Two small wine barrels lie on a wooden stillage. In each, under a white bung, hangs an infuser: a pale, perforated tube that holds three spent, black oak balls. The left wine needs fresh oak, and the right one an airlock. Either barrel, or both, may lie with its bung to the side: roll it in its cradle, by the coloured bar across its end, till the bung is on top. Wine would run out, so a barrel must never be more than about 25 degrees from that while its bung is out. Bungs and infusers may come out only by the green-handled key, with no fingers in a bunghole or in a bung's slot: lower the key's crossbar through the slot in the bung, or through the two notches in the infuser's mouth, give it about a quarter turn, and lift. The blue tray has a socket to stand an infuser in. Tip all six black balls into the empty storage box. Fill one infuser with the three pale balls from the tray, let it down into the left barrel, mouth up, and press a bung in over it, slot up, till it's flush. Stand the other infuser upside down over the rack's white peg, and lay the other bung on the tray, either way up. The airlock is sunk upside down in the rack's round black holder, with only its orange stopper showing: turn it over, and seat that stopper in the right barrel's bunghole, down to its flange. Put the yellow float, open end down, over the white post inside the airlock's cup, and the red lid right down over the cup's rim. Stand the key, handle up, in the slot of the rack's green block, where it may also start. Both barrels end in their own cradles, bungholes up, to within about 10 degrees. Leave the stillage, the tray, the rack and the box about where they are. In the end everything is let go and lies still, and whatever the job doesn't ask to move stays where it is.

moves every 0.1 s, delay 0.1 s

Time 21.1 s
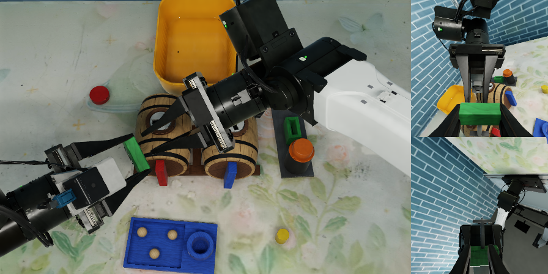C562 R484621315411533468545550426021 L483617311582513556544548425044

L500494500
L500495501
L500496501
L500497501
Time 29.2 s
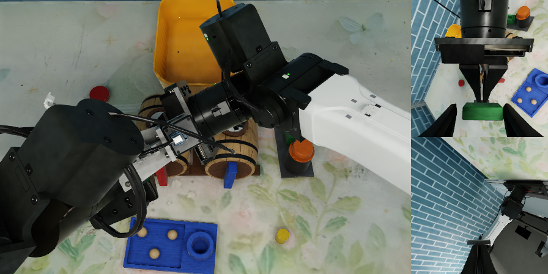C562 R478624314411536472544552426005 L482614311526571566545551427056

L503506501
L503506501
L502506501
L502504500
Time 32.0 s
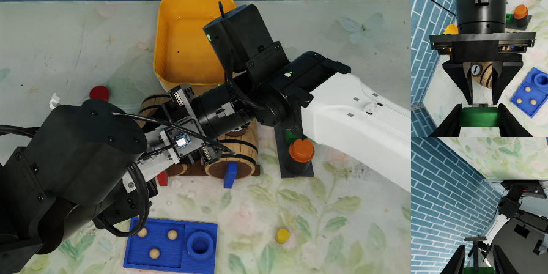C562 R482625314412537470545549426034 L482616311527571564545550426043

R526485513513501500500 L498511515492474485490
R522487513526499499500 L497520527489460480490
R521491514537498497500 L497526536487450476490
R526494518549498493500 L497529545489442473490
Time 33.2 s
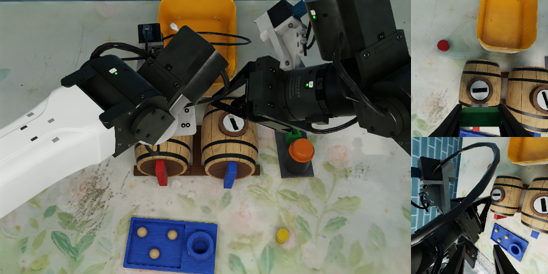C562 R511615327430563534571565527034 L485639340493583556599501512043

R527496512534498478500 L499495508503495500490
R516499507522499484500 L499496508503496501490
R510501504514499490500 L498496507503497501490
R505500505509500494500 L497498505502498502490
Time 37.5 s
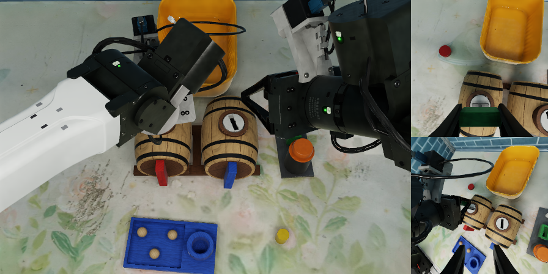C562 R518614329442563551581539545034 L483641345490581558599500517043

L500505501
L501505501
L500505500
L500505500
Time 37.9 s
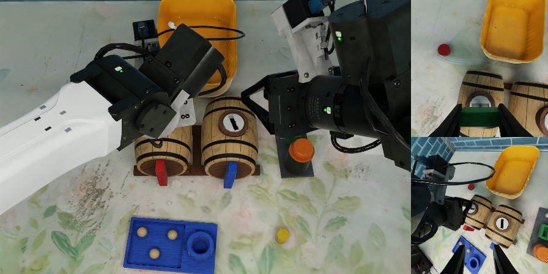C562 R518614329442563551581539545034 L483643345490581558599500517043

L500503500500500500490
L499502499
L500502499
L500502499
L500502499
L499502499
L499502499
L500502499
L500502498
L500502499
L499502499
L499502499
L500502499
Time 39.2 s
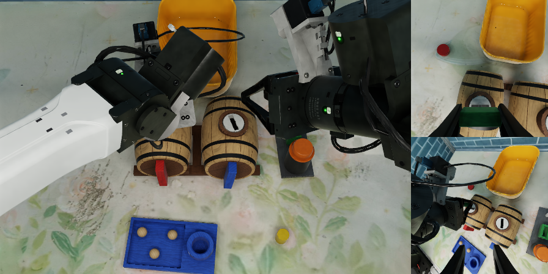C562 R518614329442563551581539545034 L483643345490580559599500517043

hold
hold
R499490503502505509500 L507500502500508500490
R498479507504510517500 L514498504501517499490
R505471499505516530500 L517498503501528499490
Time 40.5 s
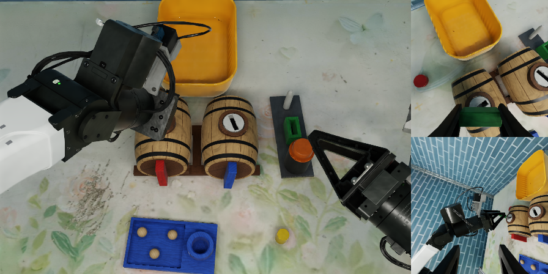C562 R536606306434495575519595523049 L485643345532580551585500447044

R525484470503498546500 L507502484498544500490
R515483482504497533500 L505502483498543501490
R507486491505497523500 L503502483497542501490
R496499505500499511500 L501501489497535501490
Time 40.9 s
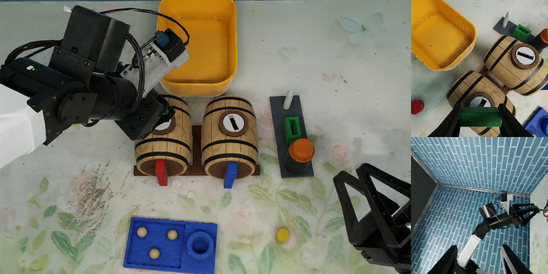C562 R541603298438470572485595526052 L486643344548579539562501422044

R490511512496500502500 L499500493497528501490
R491513512496500499500 L498498497497519501490
R496509507 L497496501498511501490
R500502501 L497492501499506501490
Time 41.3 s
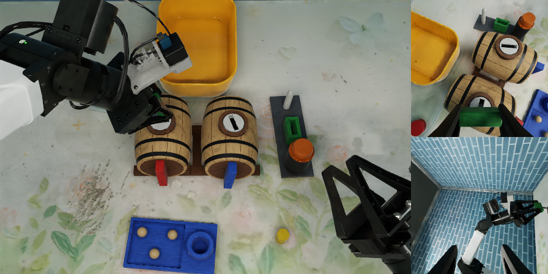C562 R538605301438471573481596522052 L486643343556579525540500409044

L497488501499503501490
R500504500 L497485501
R500505500 L498481502
R500505500 L499476502
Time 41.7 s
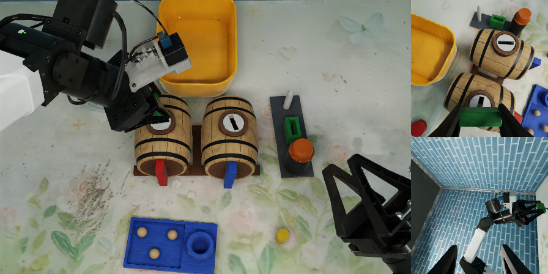C562 R538604300438469573480595523052 L485643343555581521537499407043

R500504500 L499472502
L500466502
L500460502503500498490
L501458500501499497490
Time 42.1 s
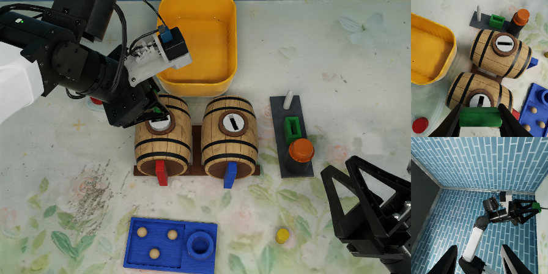C562 R538605301438469573480595523052 L485640343554582520537498407043

L502460497499499496490
L508464491493497492490
L514466487487495489490
L527464482479493482490
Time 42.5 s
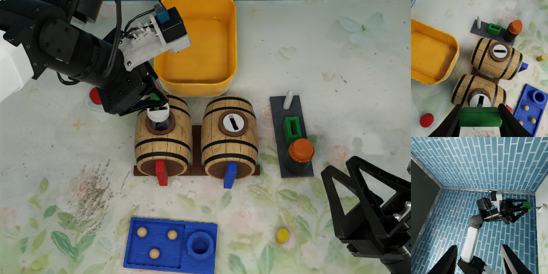C562 R538605300438469572480595523052 L486631343556581518539494408043

L538460479473492477490
L549453477469491472490
L556446474466492470490
L559440474464492468490
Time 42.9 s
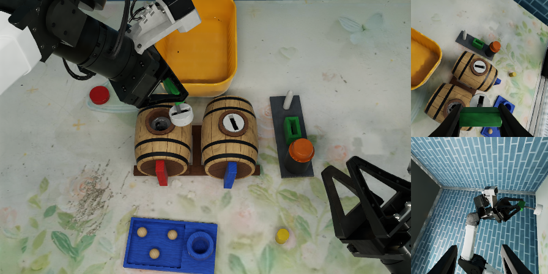C562 R538605300438469572480595524052 L497623338570571504543463418043

L559436475463492467490
L557434476462492466490
L557430478463493465490
L550437474466495469490
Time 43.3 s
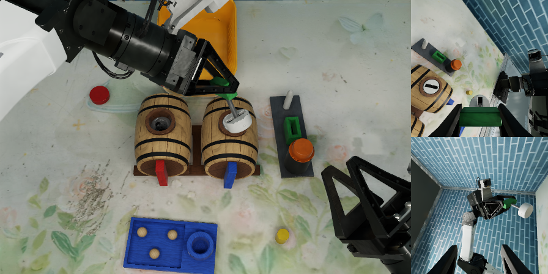C562 R538605300438469572480595524052 L512613332585552492538430440043

L542441467468497473490
L529446464476499479490
L520451465482500483490
L510458474490501487490
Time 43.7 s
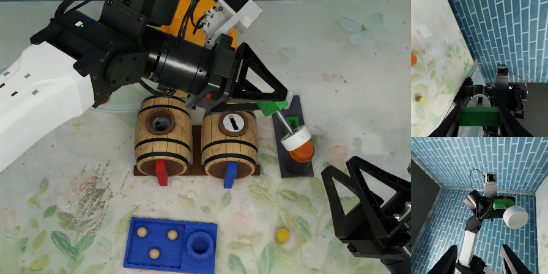C562 R538605300439469572480595524052 L525610323593533483528408472044

L505467481495502491490
L501469489500502492490
L500469491503502493490
L499469491504502493490
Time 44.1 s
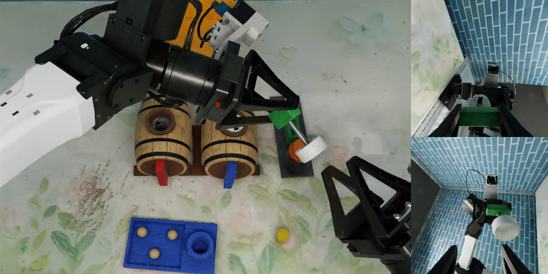C562 R538605300439469572480595524052 L527608320594528480525405483044

L499469491505503493490
L499469491506503493490
L498470491506503493490
L498472492506502494490
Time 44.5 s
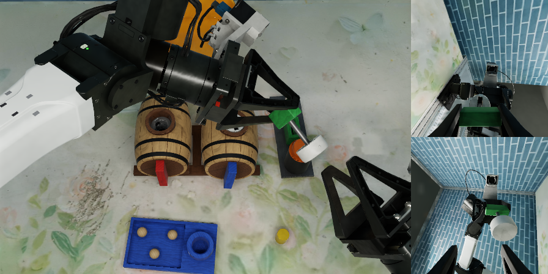C562 R538605300439469572480595524052 L527606319594527480523404483044

L499478495504502495490
L501487498503501497490
L501495501
L501500502
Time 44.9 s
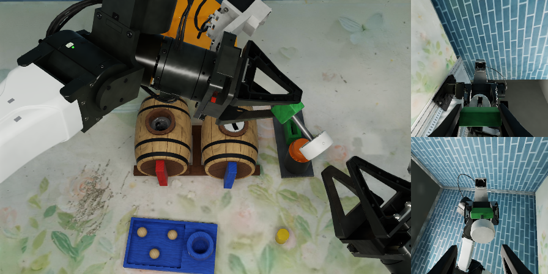C562 R538605300439469572480595524052 L527600317595523479518404478044

L501501502
L501501502
L501502502
L500503502
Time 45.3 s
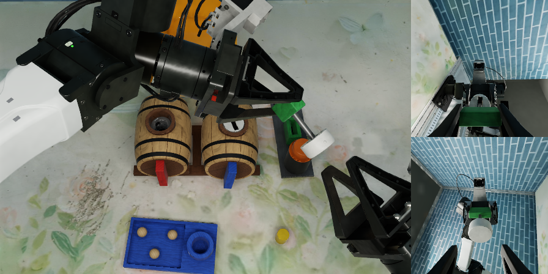C562 R538605300438469572480595524052 L527600317595522479518404477044

L501504501
L500504501
L500504502
L500504501
L501503501
R500494500502501502500 L500504501
R501487501504501504500 L500504501
R497485505504501503500 L500503501
R494485509504502503500 L500503501
R490488512502501501500 L500503501
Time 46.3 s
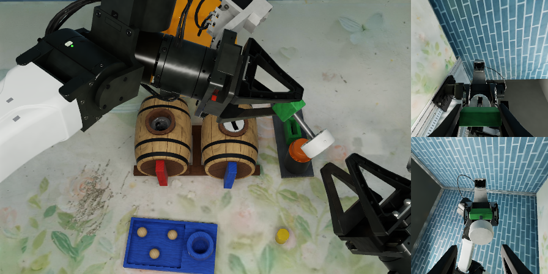C562 R537605302439469573480595524052 L527600317595522479518404477044

R490487512501501500500 L500503501
R493483508 L500503501
R496480505503501502500 L500503501
R499479501504501504500 L500503501
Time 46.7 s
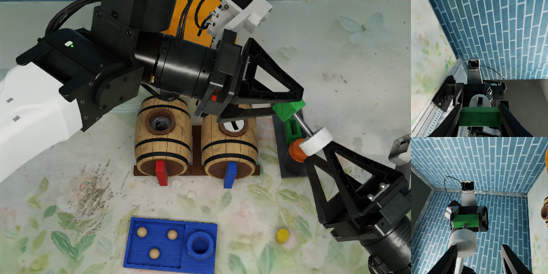C562 R534608306438475575485597520052 L527600317595523480518404477044

R500479500504500504500 L501503500
R500479499504500504500 L501502499
R500479498504500504500 L501502499
R500479498504499504500 L501502499
R500479498505500504500 L501502499
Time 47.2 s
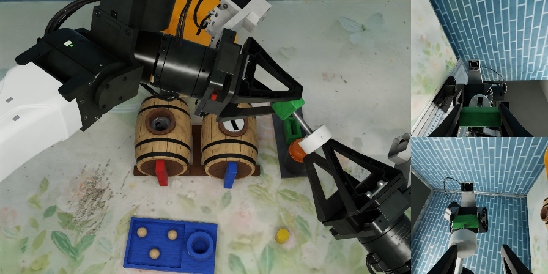C562 R534608307439475575485597520052 L527600318595523480518404477044

R500481498504500504500 L501502499
R500486499503500503500 L501502498
R500495499501500501460 L500500498
R500503500500500499460 L498497499
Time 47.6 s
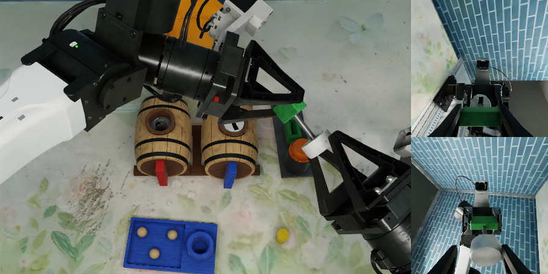C562 R534604307439472575483596522034 L527601317595523479518404478044

R501499499501500501466 L498498501
R501499499501500501467 L498498501
R501499499501500501467 L498499501
R501499499 L498499501
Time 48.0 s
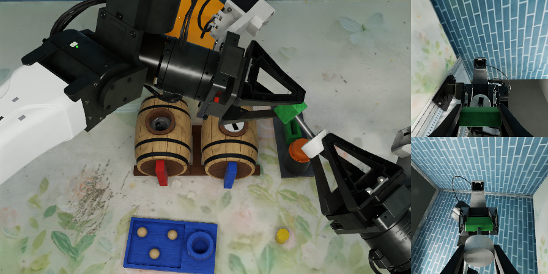C562 R533603307439472574483596522034 L527601317595523479518404478044

R501499499
hold
hold
hold
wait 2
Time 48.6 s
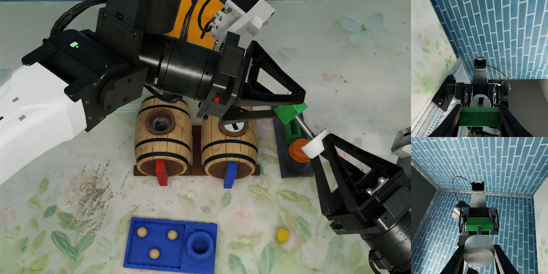C562 R534603307440471574482596523034 L527601317595523479518404478044

hold
hold
hold
hold
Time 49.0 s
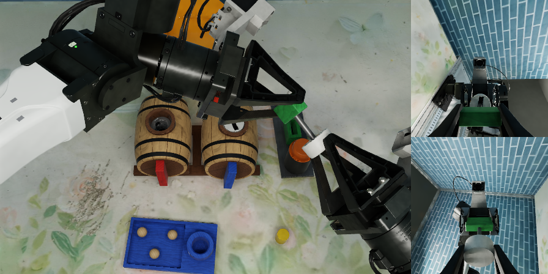C562 R534603307440471574482596523034 L527600317595523479518404478044

hold
R500502500507503491490
R500502500514507482490
R500503500522511472490
R500503499528514465490
R501504500531516460490
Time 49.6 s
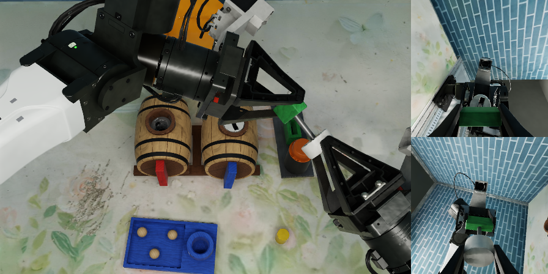C562 R534603306439471574499593536034 L527600317595523479518404478044

R501505500533517458490
R501506500532516459490
R500507500530515460490
R500508499526514464490
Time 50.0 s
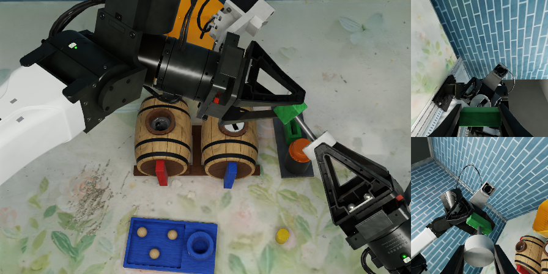C562 R534603306439470573541567562034 L527600317595523479518404478044

R500510500523513466490
R501509499520512471490
R503508500517511475490 L499500502
R503508501515510478490 L499500503
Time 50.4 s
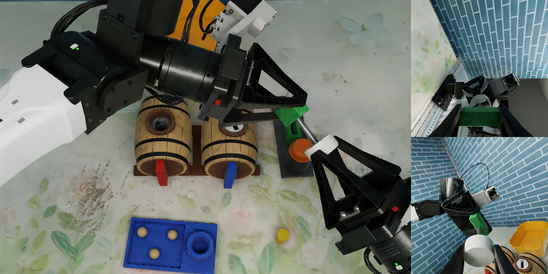C562 R534603305439470573561540568034 L528600316595523478518404478044

R503509502513509479490 L498500504
R502509502512509480490 L498500505
R502509503511509481490 L498500505
R503508503511509482490 L498499505
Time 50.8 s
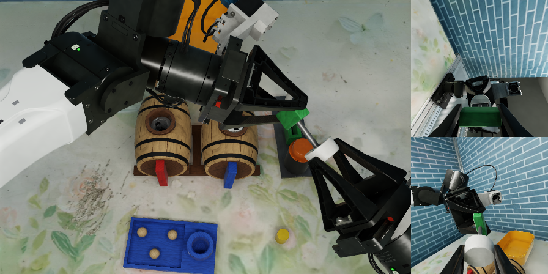C562 R534603304438470572571517569034 L528601315594523477518404479044

R503507503511509482490 L499499505
R503506503507507487490
R501508504502505490490 L505498493
R499512506495502496490 L505497492500503499490
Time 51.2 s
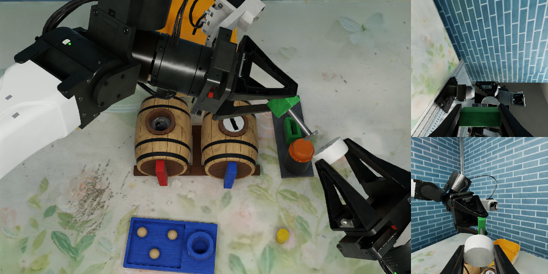C562 R536600302439466571576499564034 L526601319595524482520404479044

R499512505490499501490 L505497492500503499490
R499512505487497505490 L504497493500503499490
R499512504485495508490 L502497496
R498515505483495509490 L501498498
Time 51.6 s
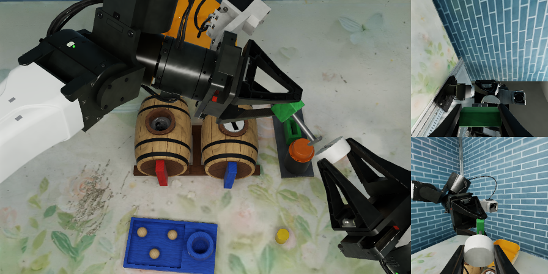C562 R536600302440465572576503565034 L527601318595524481520404478044

R497519506482494510490 L500498499
R497523506487497502490 L500498499
R497526506492500494490 L500498499
R498524505498504487490 L500498500
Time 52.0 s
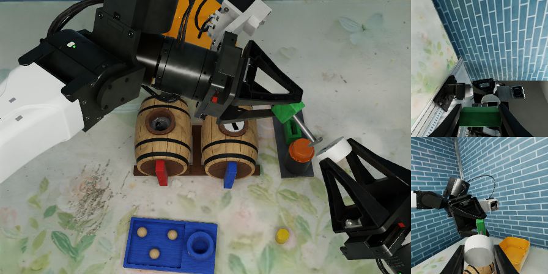C562 R536600302440465572572515568034 L527601317595524480519404479044

R499522503503506482490
R499522502498503487490
R499524503491500494490
R498524503488498498490
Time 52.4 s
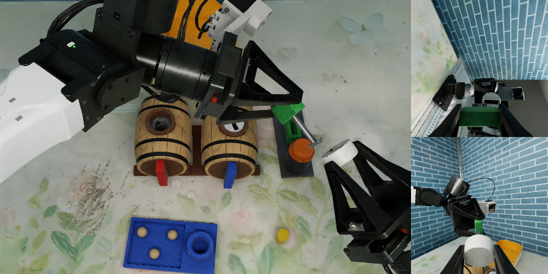C562 R538599301441463571575506566034 L527601317595523479519404479044

R498523503487497499490
R497523504489498498490
R496524505489498497490
R494524506490499496490
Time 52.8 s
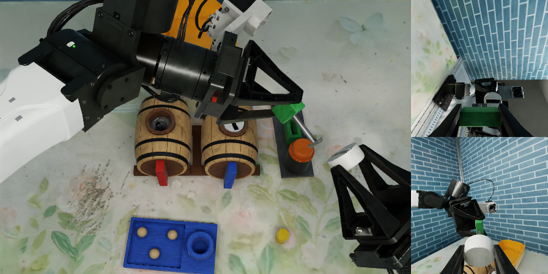C562 R539599300441462571574510567034 L527600317595523479519404478044

R494524507490499495490
R494524507491499495490
R495524508491500495490
R495522506492499495490
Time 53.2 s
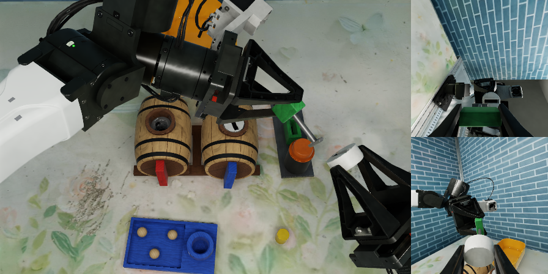C562 R539600300441464572574512567034 L527600317595523479519404478044

R496517505493500496490
R497512503495500497490
R498507502497500498490
R500503502
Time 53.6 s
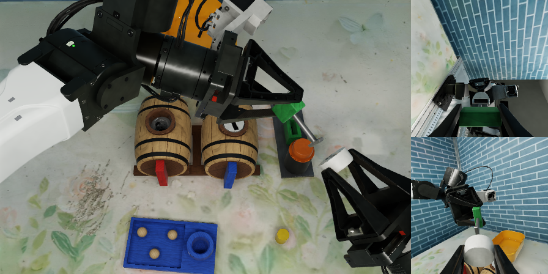C562 R538605301439471574574513566034 L527600317595523479519404478044

hold
R500498499
R500497499
R501497499
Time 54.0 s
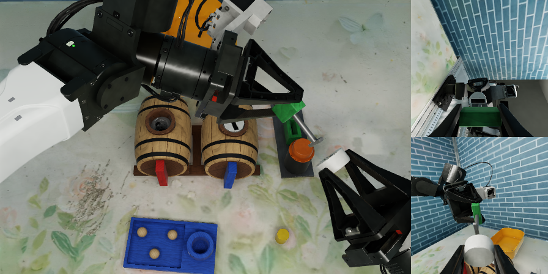C562 R538606302439472574574514566034 L527600317595523479519404478044

R501497500
R501497499
R501497499
R500497499
R500497499
R501505500499500499490 L497501501499501500490
R502512500496501496490 L494501501499503501490
R500522499492501493490 L489501507500501502490
R498531499488501490490 L484503514500499503490
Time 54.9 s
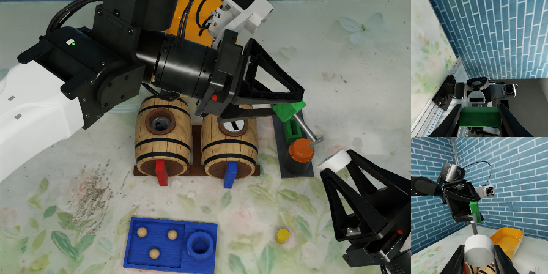C562 R538606302440473575575514565034 L527599317595523478518404477044

R488544499480498484490 L476513519502494508490
R481553498474496479490 L472522521505491511490
R470557493468492473490 L460537519510487519490
R463560490464490469490 L448548517515484526490
